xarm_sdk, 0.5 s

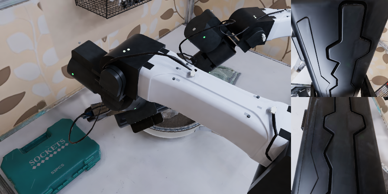R 351 155 234, 49 50 -71, 87 -37 34, 93. L 354 242 271, 29 -63 -72, 77 -29 57, 94. Camera 79 538 673, 48 -53 -70, -74 -67 0
right.set_servo_cartesian([351.2, 154.5, 233.6, 154.8, -37.9, 83.1])
right.set_gripper_position(834)
left.set_servo_cartesian([354.2, 242.0, 270.8, 141.8, 23.6, 51.7])
left.set_gripper_position(842)

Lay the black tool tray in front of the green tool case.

right.set_servo_cartesian([351.4, 154.3, 233.6, 154.8, -37.9, 83.1])
right.set_gripper_position(476)
left.set_servo_cartesian([365.0, 220.5, 237.8, 140.4, 21.6, 52.5])
left.set_gripper_position(850)
